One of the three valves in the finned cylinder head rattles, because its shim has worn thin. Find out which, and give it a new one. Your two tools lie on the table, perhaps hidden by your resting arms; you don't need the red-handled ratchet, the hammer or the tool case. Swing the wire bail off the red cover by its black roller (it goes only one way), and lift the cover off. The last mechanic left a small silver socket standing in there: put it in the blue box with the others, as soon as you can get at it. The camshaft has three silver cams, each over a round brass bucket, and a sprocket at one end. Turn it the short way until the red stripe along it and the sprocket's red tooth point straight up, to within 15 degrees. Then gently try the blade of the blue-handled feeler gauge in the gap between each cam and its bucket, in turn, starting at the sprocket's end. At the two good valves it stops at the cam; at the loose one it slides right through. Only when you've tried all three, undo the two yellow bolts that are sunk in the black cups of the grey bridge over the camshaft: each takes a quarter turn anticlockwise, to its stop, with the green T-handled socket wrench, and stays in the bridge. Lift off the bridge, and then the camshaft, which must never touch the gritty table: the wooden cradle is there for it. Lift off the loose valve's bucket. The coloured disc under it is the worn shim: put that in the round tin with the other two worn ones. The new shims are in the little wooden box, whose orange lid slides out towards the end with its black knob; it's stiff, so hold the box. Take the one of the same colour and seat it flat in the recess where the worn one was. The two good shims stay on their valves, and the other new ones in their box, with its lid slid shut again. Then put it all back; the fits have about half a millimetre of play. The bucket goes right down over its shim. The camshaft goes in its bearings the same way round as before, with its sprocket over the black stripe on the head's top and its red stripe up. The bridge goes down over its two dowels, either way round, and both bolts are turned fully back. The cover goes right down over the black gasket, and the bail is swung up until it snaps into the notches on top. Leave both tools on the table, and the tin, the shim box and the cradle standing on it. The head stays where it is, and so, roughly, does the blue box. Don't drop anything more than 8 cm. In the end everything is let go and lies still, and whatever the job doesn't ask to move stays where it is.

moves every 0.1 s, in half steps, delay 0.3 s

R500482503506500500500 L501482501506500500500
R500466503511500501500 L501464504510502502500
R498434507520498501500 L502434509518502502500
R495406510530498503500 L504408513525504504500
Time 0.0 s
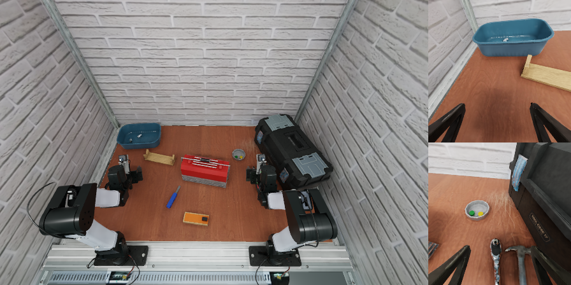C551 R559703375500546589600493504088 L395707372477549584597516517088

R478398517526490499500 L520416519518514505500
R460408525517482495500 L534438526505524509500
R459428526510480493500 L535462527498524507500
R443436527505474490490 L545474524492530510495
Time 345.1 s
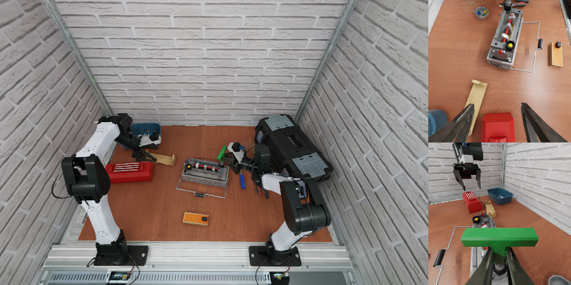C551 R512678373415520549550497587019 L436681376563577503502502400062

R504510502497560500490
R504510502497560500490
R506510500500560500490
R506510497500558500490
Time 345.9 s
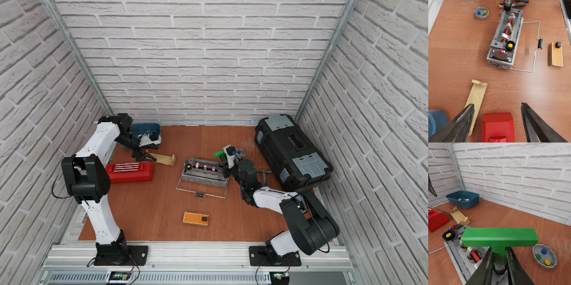C551 R513678374457521588590499544019 L436681376563577503502502400062

R507510496497556500490
R507510496497556500490
R506506495500556500490
R506504492501556499490
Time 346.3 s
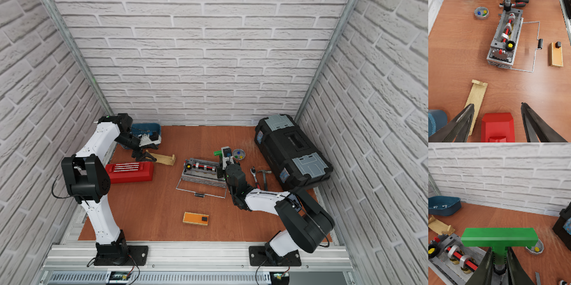C551 R513678374479520596598499521019 L436681376563577503502502400062

R506504492503556500490
R506504492501554501490
R506504492503546500490
R505502490504538502490
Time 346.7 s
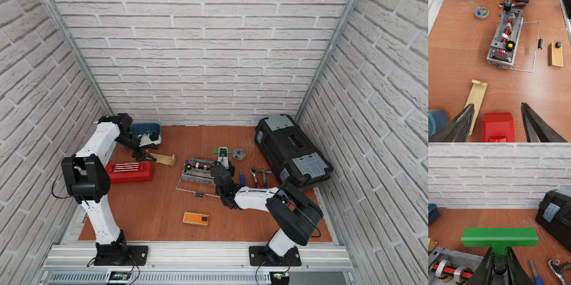C551 R514678374507521598600498494019 L436681376563577503502502400062

R502502490504528502490
R499502490503522500490
R499502490503514500490
R496502490503508500490
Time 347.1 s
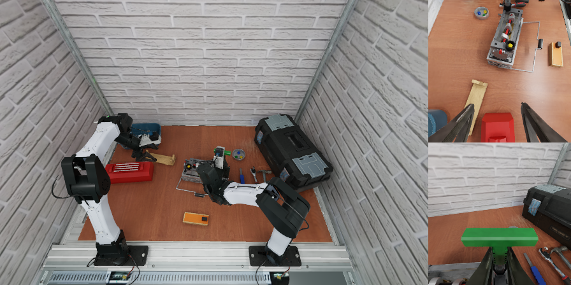C551 R514678373530520593595498470019 L436681376563577503502502400062

R496502490
R496502490
R498500491502488496490
R502500496502474496490
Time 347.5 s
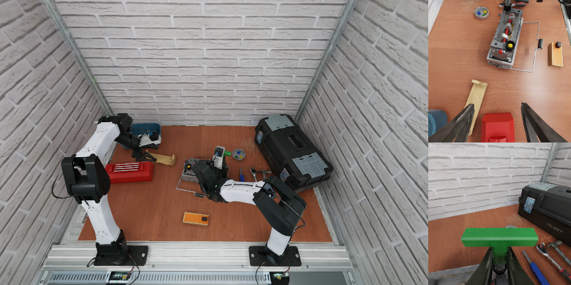C551 R515678373534520592594500465019 L436681376563577503502502400062

R502500496502474496490
R497498497499478496490
R496498498499486493490
R497500497497490494490
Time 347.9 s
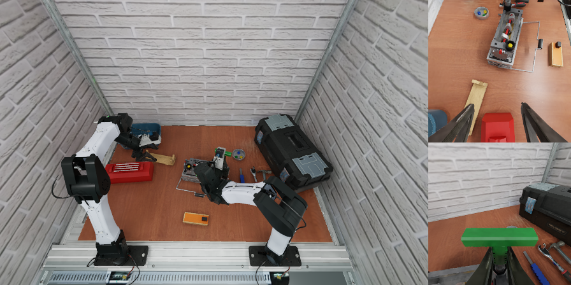C551 R515678373530519593595502469019 L436681376563577503502502400062

R497500497499492496490
R500500497499494499490
hold
hold
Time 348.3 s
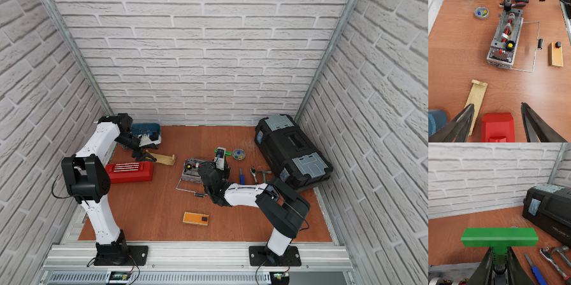C551 R514678373526519595597500474019 L436681376563577503502502400062

hold
hold
hold
hold
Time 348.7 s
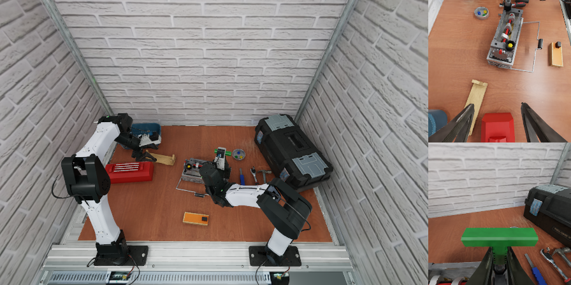C551 R514678373523519595597500476019 L436681376563577503502502400062

R499492499501500499490
R500486500504500502490
R501480499506500503490
R504472499507502505490
R504458496510502508490
R506444495514504509490
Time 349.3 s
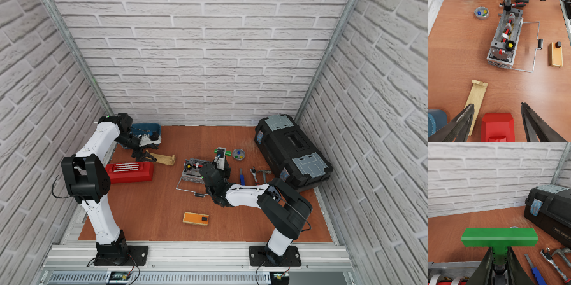C551 R514678373523519595597499477019 L436681376563577503502502400062

R506444495514504509490
R506450495512506508490
R506458497511506506490
R504462499510506508490
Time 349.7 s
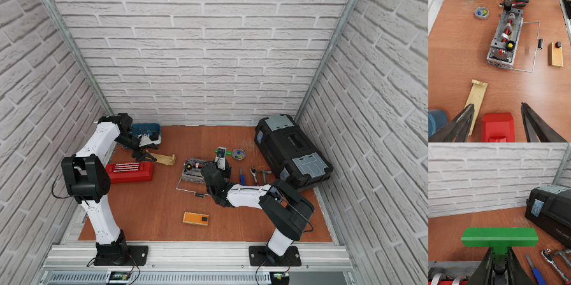C551 R515677373521519596598500478019 L436681376563577503502502400062

R504462499510506508490
R503462497510506508490
R504466499511506506490
R504470499508506506490
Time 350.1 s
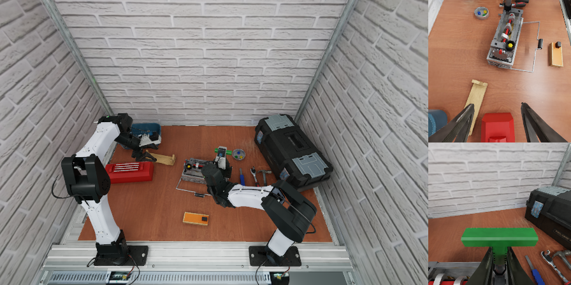C551 R515675373520519596598501479019 L436681376563577503502502400062

R497478503508504509490
R491484505507500510490
R488488505505498509490
R490488507505498509490
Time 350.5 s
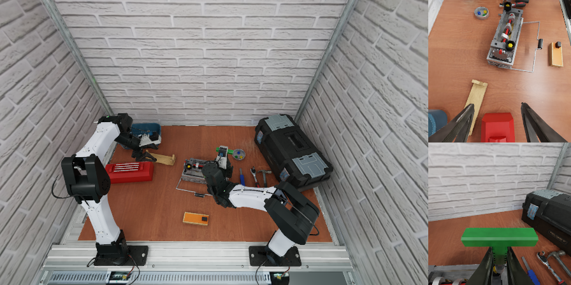C551 R516672372524516596597500476019 L436681376563577503502502400062

R490492507504498507490
R491496505503498506490
R493502504
R496506501
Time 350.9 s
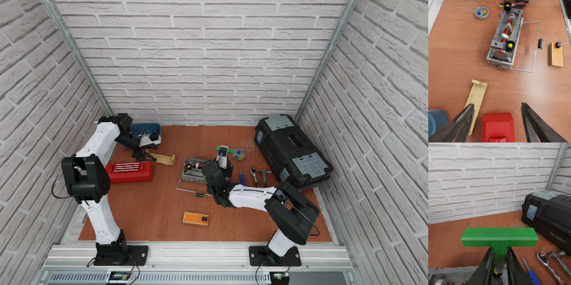C551 R516671372524515596597503475019 L436681376563577503502502400062

R496508501
R496508501
R496508501
R497508500
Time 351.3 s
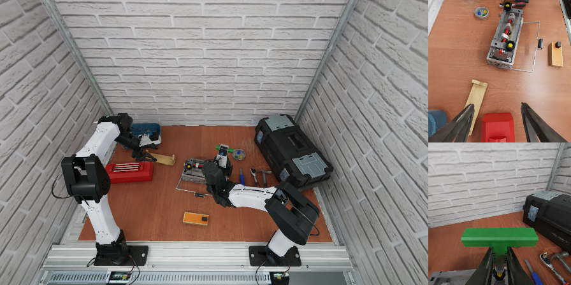C551 R516670372524514596597505475019 L436681376563577503502502400062

R499506501
R500504500
hold
hold
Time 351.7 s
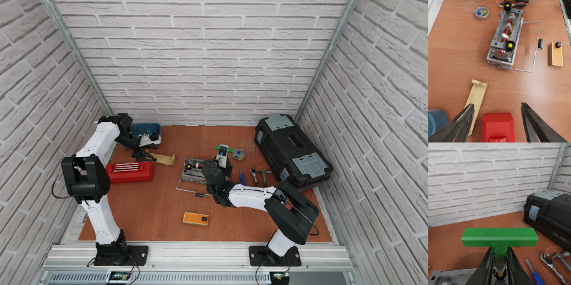C551 R515670372523514596597505476019 L436681376563577503502502400062

hold
R503488497501498501490 L481502503504500504500
R503472494504498504490 L463504507507498507500
R510456493505498509490 L433508506512496516500
R517438492509498513490 L412512507514494522500
R522428491511498515490 L408512505517496525500
R524442494507496510490 L405510502517498528500
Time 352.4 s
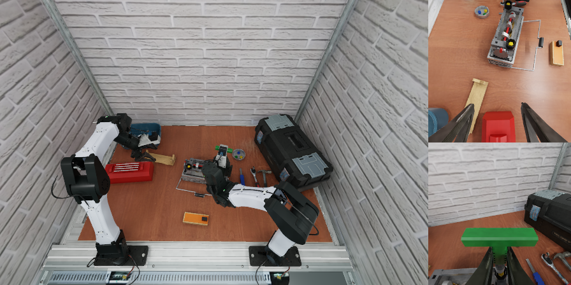C551 R515670372522515596597505477019 L432681376562578505503503400062

R524462500498494504490 L405508499518498529500
R525478501493492498490 L401510498517498531500
R521486503493492498490 L424508496511500525500
R530488497483486496490 L434508498510502523500
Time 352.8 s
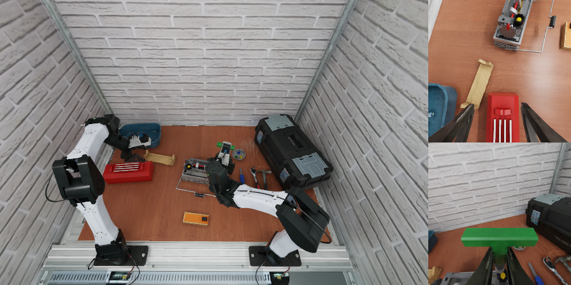C551 R516662371519512597597512479019 L420683377554583511506509401062

R539492495476478495490 L439510495509504525500
R548504484465474494490 L438510494507502523500
R545518475459472494490 L435508491506500522500
R531550469452472492490 L442506490506498519500
